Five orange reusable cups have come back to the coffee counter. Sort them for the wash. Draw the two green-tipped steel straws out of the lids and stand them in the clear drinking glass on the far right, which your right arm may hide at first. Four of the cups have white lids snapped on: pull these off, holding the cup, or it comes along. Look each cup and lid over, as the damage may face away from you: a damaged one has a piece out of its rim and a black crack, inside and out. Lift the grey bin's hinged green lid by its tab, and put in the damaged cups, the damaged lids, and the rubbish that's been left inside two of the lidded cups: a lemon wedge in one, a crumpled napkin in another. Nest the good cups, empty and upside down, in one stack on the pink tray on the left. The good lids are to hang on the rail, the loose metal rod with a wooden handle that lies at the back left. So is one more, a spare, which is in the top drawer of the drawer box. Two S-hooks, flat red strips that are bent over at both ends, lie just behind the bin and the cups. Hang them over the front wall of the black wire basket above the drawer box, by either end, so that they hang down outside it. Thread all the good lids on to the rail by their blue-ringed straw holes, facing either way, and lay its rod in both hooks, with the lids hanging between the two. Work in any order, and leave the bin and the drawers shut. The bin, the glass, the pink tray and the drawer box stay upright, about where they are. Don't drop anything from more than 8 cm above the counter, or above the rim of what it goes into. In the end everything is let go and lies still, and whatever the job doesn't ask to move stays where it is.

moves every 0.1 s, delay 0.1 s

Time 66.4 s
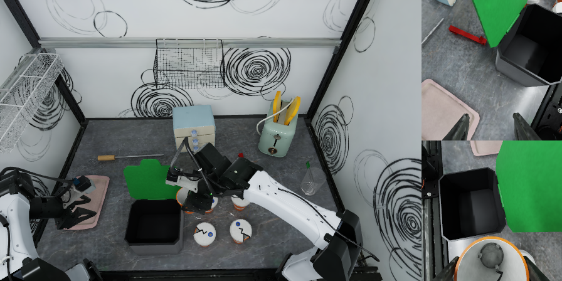C551 R481668332442581509517501599066 L410674330553577536555500417049

R469491498501499501490
R465489500502499502490
R456488499502498502490
R466491498
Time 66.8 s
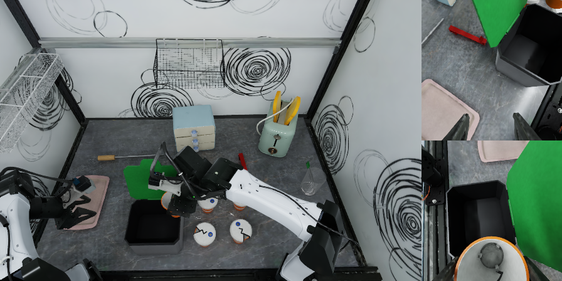C551 R470668330442581507513501599066 L410674330553577536555500417049

R467492499501499501490
R466491499502499501490
R462490498502498502490
R464498496501497501490
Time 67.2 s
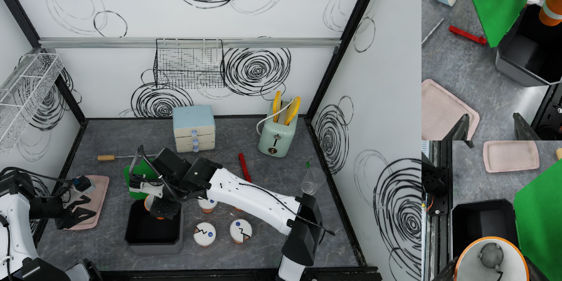C551 R458667328442581505510501600066 L410674330553577536555500417049

R469505497
R477516500501499500490
R484524501
R489529504
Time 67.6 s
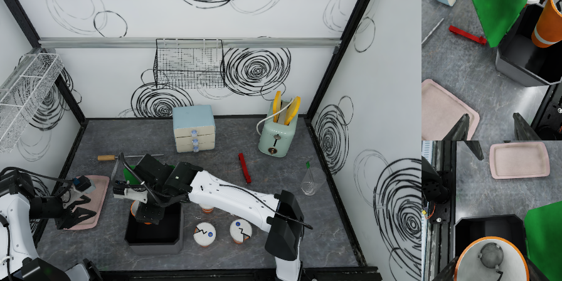C551 R449672326443582503506501600066 L410674330553577536555500417049

R491535505
R490534505502500503490
R488528506502500504490
R487521506502500505490
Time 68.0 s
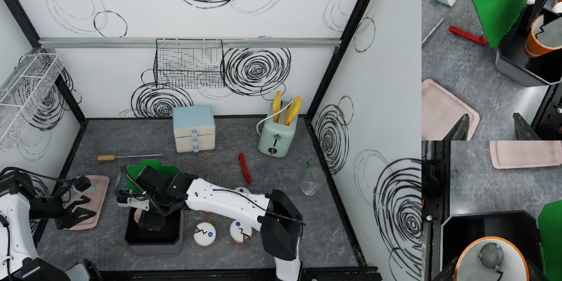C551 R449684325445584502507502600066 L410674330553577536555500417049

R488516505502500505490
R489513504502500504490
R491511504502500504490
R492510503502500503490
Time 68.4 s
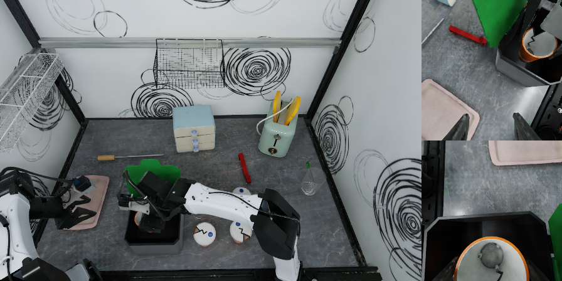C551 R448691326444583503507501600066 L410674330553577536555500417049

R493510503
R493507503
R494508503
R495509503
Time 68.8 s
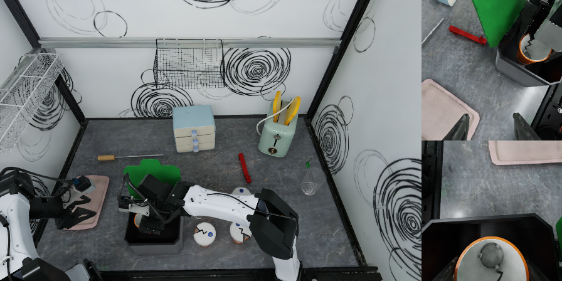C551 R447693326443582503506501600066 L410674330553577536555500417049

R496510503
R496508503
R496504503
R496502503
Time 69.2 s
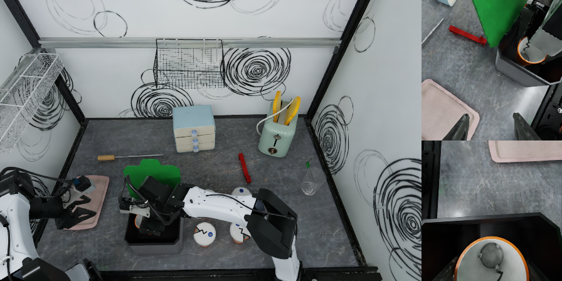C551 R447696326443582503506501600066 L410674330553577536555500417049

R496501503
R496501502
R497502502
R497502502
R497502502
R497502502
R497502502
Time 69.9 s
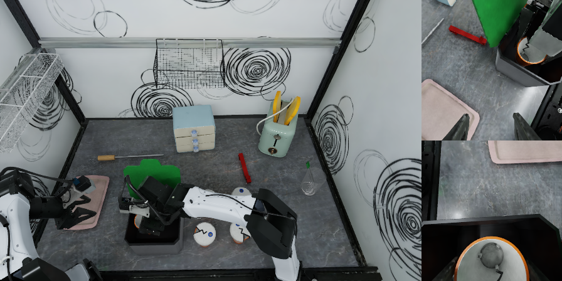C551 R446696326442582503506500600066 L410674330553577536555500417049

R498502502
R498502502
R498501502
R498501501
R498501502
R498501502
R498501502
R498501501
R498501502
R498501501
R498500501
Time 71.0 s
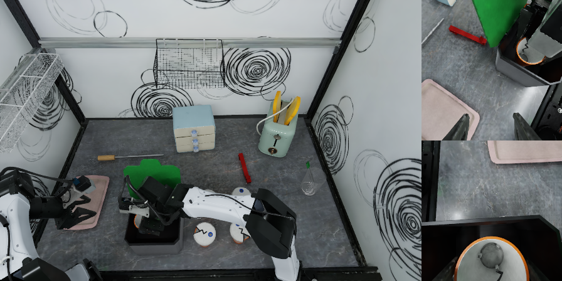C551 R446696326442582504507500600066 L410674330553577536555500417049

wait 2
R499500501500500501515
R499500501500500501515
R499500501500500501513
hold
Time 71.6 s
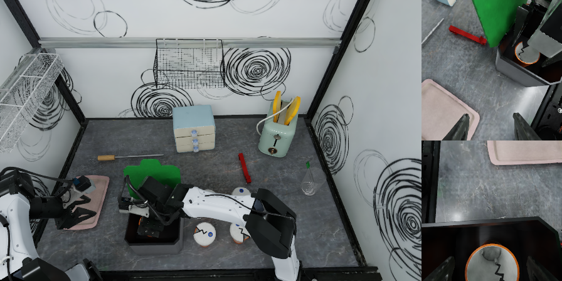C551 R445696327442581504507500600079 L410674330553577536555500417049

hold
hold
hold
hold
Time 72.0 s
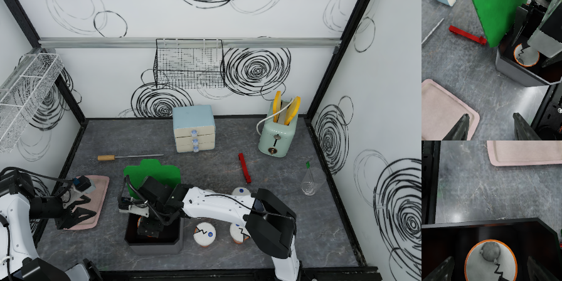C551 R445696327441581504507500600080 L410674330553577536555500417049

R501492499
R502483498
R504468497
R505452496
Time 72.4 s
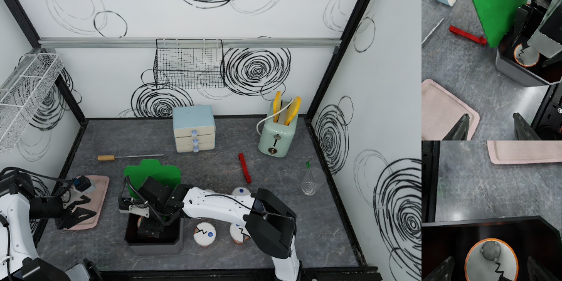C551 R446696326443582503507500600080 L410674330553577536555500417049

R506442496501501502500
R510439495501502502500
R521452496501506501500
R528465499501510501500
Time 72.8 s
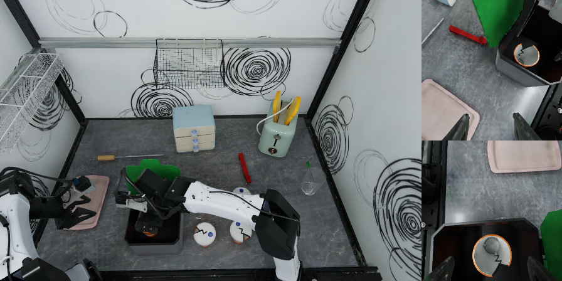C551 R446685326442581504508501600080 L410674330553577536555500417049

R540478502501516500500
R548487504501521500500
R551489507501524500500
R548486511502526502500
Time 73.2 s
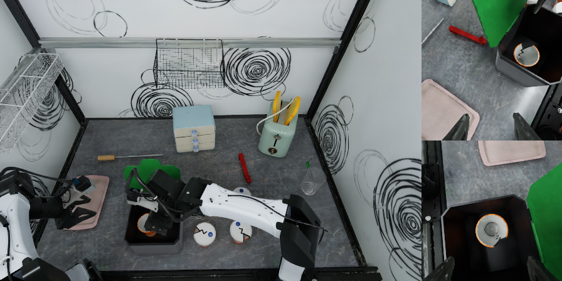C551 R458681325444582511521501598080 L410674330553577536555500417049

R534484512503521504500
R535485514504522504500
R538488515504523504500
R533489513503520503500
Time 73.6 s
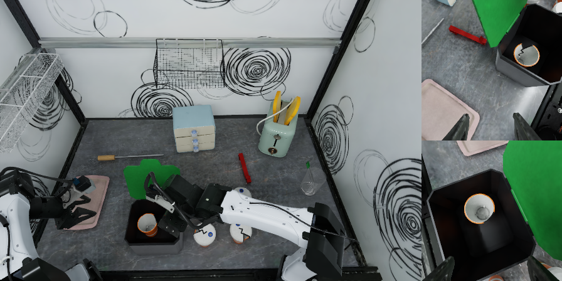C551 R470680326448582522540500592080 L410674330553577536555500417049

R536488515504521504500
R539489515504522504500
R536493513503519503500
R538492514503521503500
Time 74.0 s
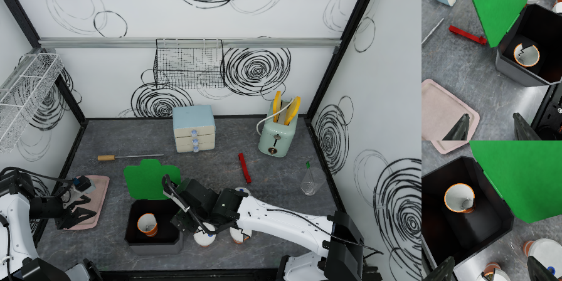C551 R481680328452581533556500583080 L410674330553577536555500417049

R541494515503522502500
R538496513503520501500
R541497513503521501500
R544498514503522501500
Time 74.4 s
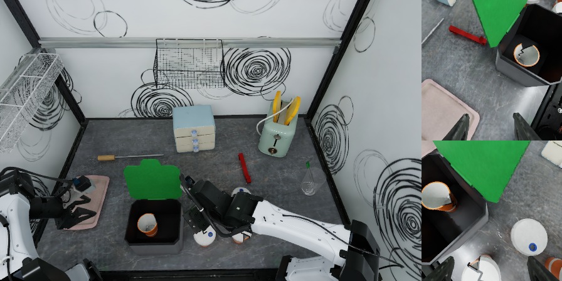C551 R491681331457580542571500571080 L410674330553577536555500417049

R541500512502520500500
R543501513503521500500
R544502514503521500500
R541503512503519500500
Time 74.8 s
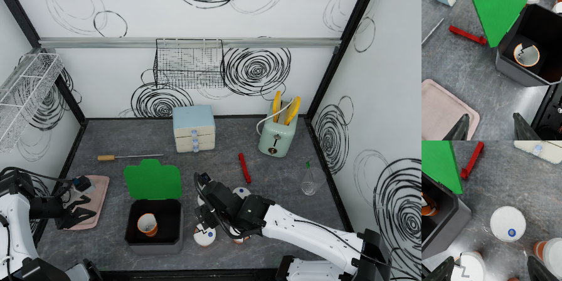C551 R501682334465579550582501557080 L410674330553577536555500417049

R542502514503520500500
R543503513503521500500
R540503512503519500500
R538502511503518500500
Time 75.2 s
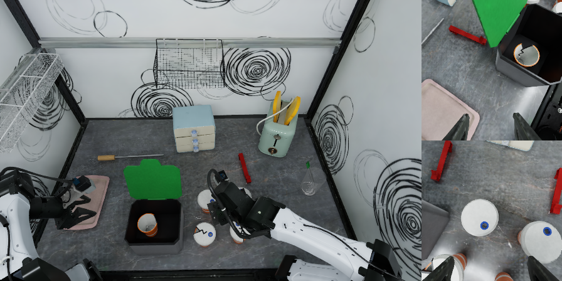C551 R513686338475579556592501540080 L410674330553577536555500417049

R534501510503516500500
R532501509503515500500
R526499507503512499500
R522497506503510499500
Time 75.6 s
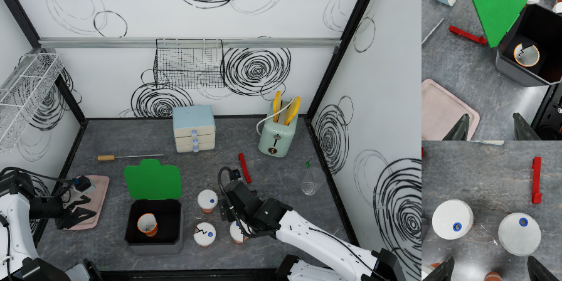C551 R522688341483579559597501526080 L410674330553577536555500417049

R520497506503509499500
R520498505502508499500
R518497504503508499500
R516496504503507500500
